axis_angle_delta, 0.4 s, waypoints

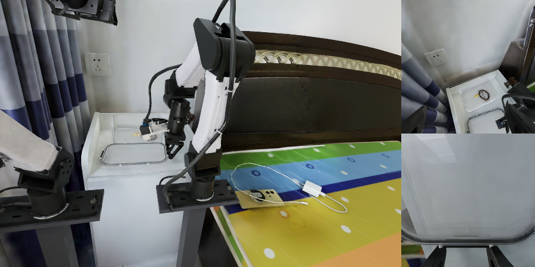R 204 -125 32, -3 13 -99, 100 -6 -4, 45. L 248 90 422, 85 -31 -43, -34 -94 0, 92. Camera -413 -2 431, 84 -31 -44, -28 -95 14

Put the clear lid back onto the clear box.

right position: 0.3 1.0 8.0; rotation: 0.99 -0.09 0.09 27.1; gripper: 0.0
left position: 0.0 -0.1 0.0; rotation: -0.96 -0.16 0.24 0.2
